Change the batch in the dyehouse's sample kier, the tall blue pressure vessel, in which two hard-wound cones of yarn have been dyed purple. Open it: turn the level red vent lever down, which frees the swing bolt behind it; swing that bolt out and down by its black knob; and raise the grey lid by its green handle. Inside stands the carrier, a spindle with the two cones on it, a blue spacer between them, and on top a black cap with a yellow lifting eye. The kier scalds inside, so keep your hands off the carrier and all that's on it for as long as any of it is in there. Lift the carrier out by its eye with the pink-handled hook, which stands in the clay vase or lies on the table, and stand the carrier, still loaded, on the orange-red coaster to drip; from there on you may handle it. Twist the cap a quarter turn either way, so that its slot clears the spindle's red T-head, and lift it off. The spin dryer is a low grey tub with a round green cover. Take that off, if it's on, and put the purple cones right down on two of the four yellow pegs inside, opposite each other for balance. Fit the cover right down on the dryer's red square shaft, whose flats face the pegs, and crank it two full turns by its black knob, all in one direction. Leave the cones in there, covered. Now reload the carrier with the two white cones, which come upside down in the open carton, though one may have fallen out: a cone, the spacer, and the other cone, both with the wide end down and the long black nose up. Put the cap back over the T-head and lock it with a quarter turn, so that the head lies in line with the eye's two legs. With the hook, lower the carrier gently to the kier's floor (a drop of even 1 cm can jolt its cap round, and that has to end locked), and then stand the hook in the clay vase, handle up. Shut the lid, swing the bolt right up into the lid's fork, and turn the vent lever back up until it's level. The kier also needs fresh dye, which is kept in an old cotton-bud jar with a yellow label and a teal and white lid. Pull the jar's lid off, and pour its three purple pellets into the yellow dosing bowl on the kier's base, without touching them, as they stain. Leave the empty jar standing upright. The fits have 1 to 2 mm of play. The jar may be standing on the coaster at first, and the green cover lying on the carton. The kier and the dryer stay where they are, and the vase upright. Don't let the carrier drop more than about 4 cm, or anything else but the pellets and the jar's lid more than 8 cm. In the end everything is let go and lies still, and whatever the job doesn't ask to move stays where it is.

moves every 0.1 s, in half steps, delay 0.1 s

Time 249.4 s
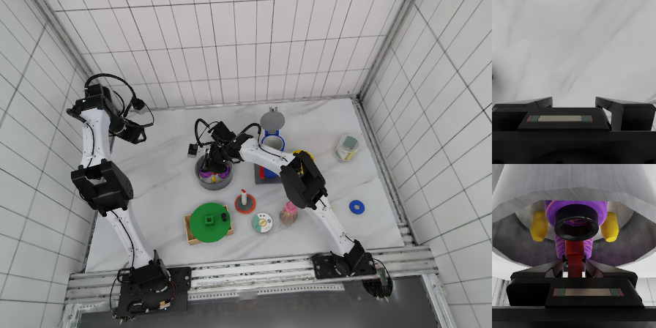C560 R455722373432573501499500400029 L400695392514594532410498544056

R503502500500500500514
R503502500500500500513
R501500499500500500509
R499496499
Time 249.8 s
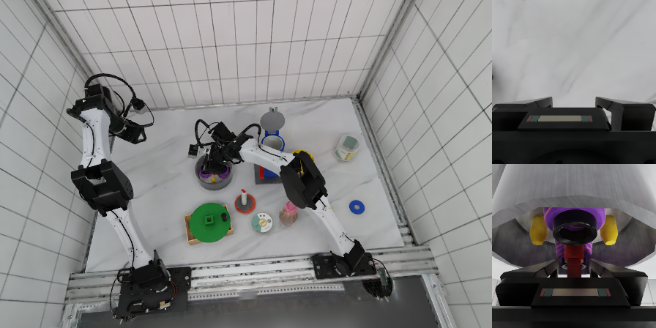C560 R456723373433574501499500400041 L400695392514594532410498544056

R499494499
R499494499
R501478496497500500500 L511500494503506506500
R506460494 L523500489504514510500
R506432494 L549500455501524516500
R506406497500502500500 L570486432504534518500
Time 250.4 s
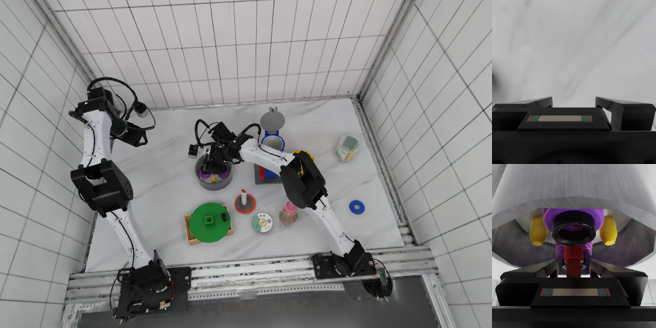C560 R456723372433574501498499400041 L402699389514595529411500545056

R514382492506510500500 L590478409504540521500
R528372486511520500500 L593478404504542521500
R551354478517530506500 L590488401500542520500
R564338474522538512500 L588500398497540520500
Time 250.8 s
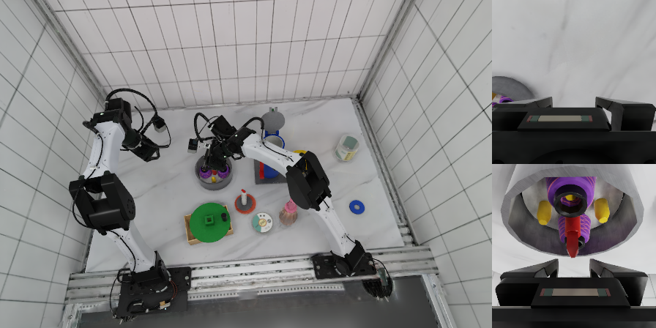C560 R460713372435576505493501400041 L417698373513596523422496562056

R574340467525540520500 L586506391493540518500
R577344470527540524500 L586506385490540518500
R591362473525542529500 L586506382490536518500
R598374477524544533500 L584508377487534518500
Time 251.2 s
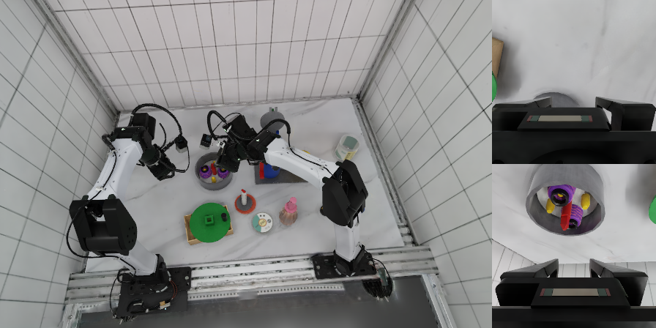C560 R474694365435573523476509403041 L433699355511598516438494578056

R606386475522546537500 L582510375486532517500
R611390476523546541500 L579510378486530517500
R612396472525546548500 L581514379484530518500
R616402470526546553500 L582518381484528518500
